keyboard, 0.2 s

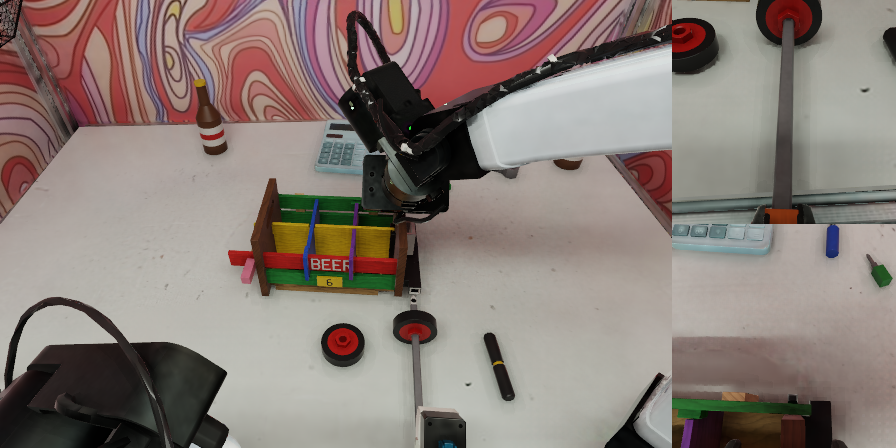R 76 382 474, 2 73 69, 100 3 -6, 39. L 71 463 151, 7 49 87, 100 1 -9, 14. Camera 495, -2 68 74, 100 3 0

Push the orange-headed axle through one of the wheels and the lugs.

R> f1 L> x14
